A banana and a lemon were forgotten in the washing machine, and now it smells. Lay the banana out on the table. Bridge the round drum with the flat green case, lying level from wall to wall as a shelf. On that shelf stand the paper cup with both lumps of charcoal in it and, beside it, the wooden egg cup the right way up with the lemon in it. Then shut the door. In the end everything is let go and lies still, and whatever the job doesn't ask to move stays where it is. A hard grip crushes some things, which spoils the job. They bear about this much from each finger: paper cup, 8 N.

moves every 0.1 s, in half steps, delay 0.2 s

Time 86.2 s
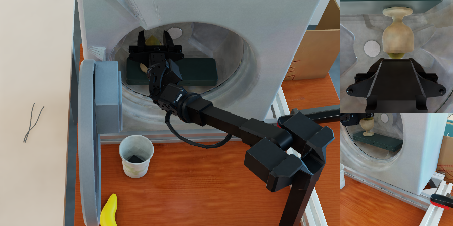C554 R505651404490512599599502510040

R495512497
R495504497
hold
hold
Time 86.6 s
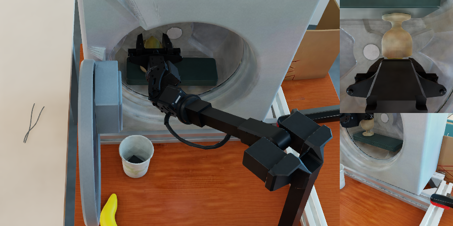C554 R504653404489513599599501510041

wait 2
R504486481
R508470461
R516472450499502502500
R522474449498502503500
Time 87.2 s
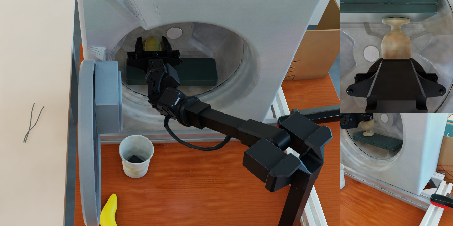C554 R504653402489514598599500511041

R526510450488502499500
R526532450483504500500
R519532460486504500500
R512536459486502500485
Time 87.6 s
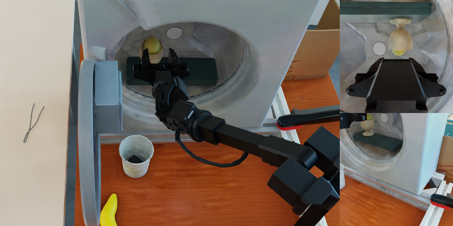C554 R508653392491520598600501509041

R510544455483502500485
R508550451481502499491
R505550452481504499500
R504552454481504499500
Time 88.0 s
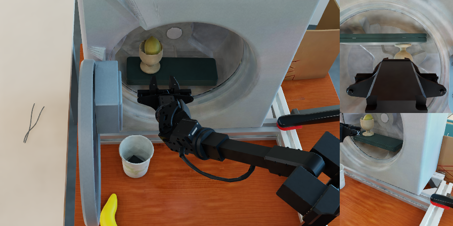C554 R510663383493532594600500508027

R504554454481504499500
R504536471486502500500
R498530472488502499500
R495534469487502501500
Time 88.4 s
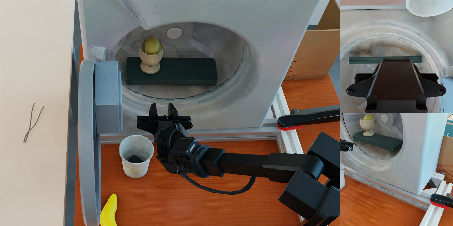C554 R510672375495543590600500506026

R493536468486502500500
R496530475488502499500
R497520483493502500500
R497516488493502500500
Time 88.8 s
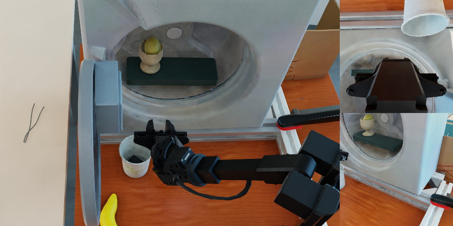C554 R509678369496550586600501505026

R494514491
R491514491
R493512493496502502500
R490510493
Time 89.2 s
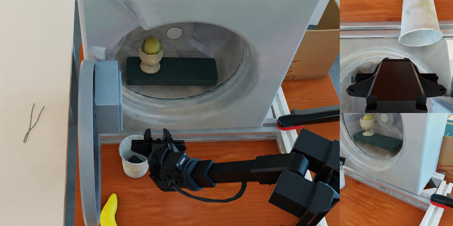C554 R508682367496554584600500504026

R492510494496502502500
R492510494
R495506497
hold
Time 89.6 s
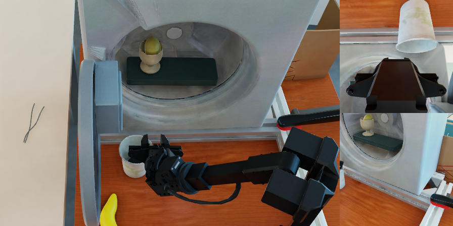C554 R507684365497556583600500504026

hold
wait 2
R499514509
R502532518
R502540518
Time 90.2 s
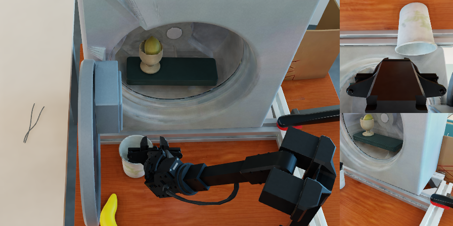C554 R507686365497556583600500503026

R502538514
R500520507
R499508504
hold
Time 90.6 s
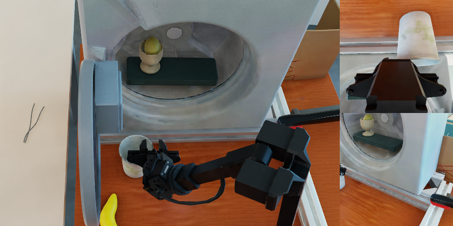C554 R507692367498555583600500503026

hold
R499500502497500500481
R499500502497500500481
R499498502499500502491
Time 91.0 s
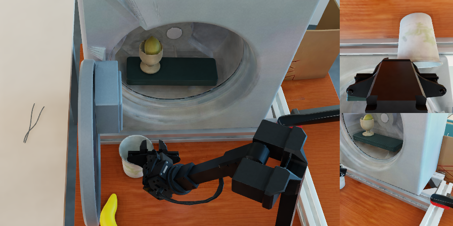C554 R507692367498556583600500503021

hold
hold
hold
R500480500
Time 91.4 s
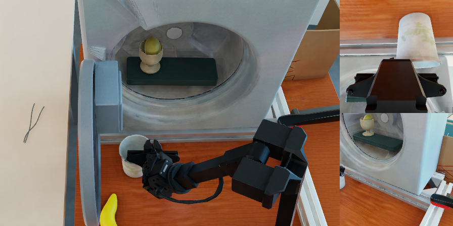C554 R506692367497556583600501503007

R500458500
R502450501500502503500
R498446503504502505500
R499468502
R500486500
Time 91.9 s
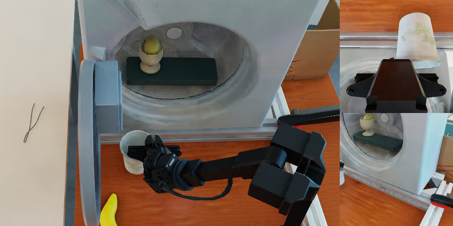C554 R507687367498557582600498504007

R500496500
R502496501
R500496500
R500496500
R500496500
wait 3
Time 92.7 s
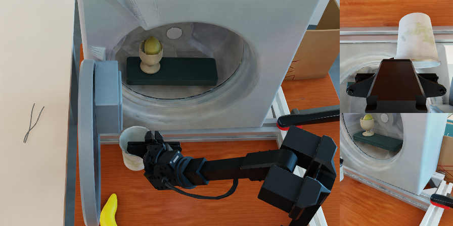C554 R507684367497557582600500504007

hold
R515482503500504500500
R529464508500508500500
R537442517500510500500
R541434525501512498500
R539424535503514502500
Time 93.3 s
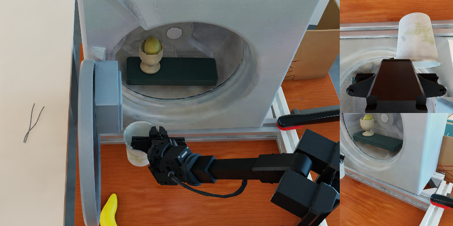C554 R510679368499558582600499501007

R538426540503516502500
R536428546503514502500
R535430547502512501500
R537432551502514501500
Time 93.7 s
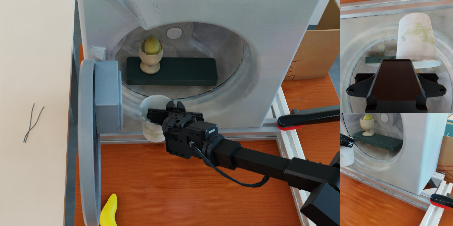C554 R517665375506557582600499493007

R539436552502514501500
R538454557500512500500
R539468560498512499500
R527482544498508499500
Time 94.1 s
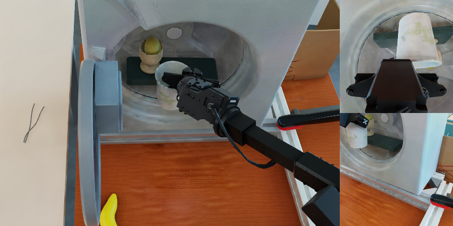C554 R524652385512557582599500485007

R523498546498506499500
R524506552498506499500
R527506551498506499500
R520514541
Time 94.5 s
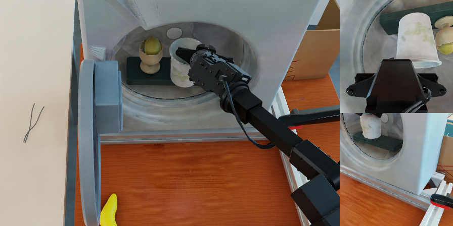C554 R530647394517556581598500479007

R516518533
R510520527497502498500
R508516523
R505518513
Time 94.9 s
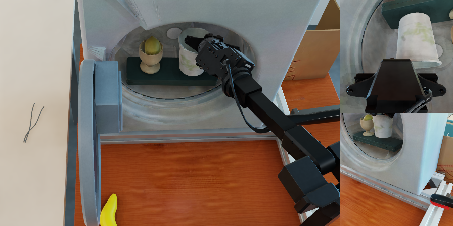C554 R534648402519557580597500477007

R504522508
R501522506
R500526503
R502526504
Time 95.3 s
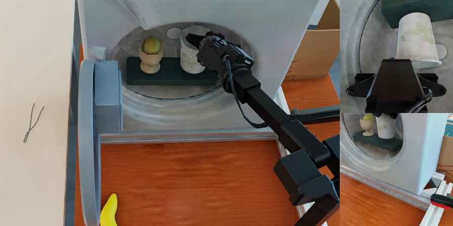C554 R535650404519557580597501476007

R503524502
R502516501
R502512501
R502512501497500498517
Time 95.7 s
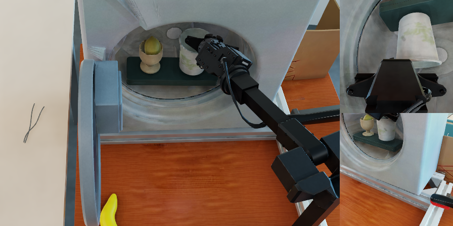C554 R535652404519557580597501476007

R502512501497500498517
R502512501498500496511
R502510501
R500506500
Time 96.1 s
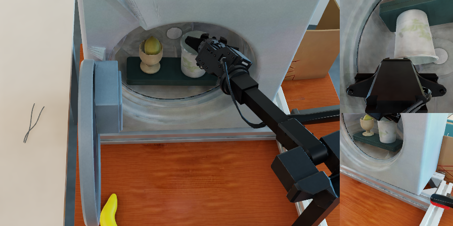C554 R535652405519557580597500476023

hold
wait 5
R493480483
R482458463500498503500
R481452454502496501500
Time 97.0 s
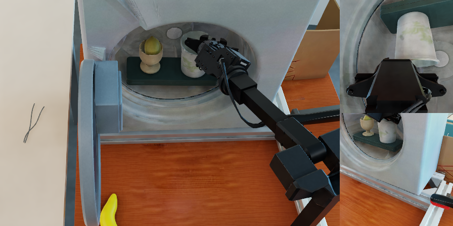C554 R535653405521557579597499476024

R478446452502494501500
R462450446498488499500
R446446442498484499500
R437450443498480499476
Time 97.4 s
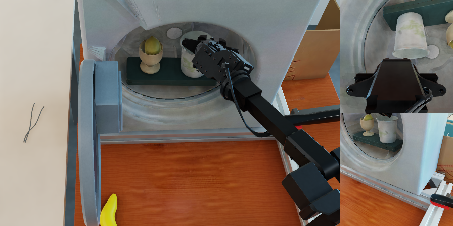C554 R532646397520558579597497478024

R442458446498478496476
R448460448496480495489
R466470468498486499500
R466472468500486500500
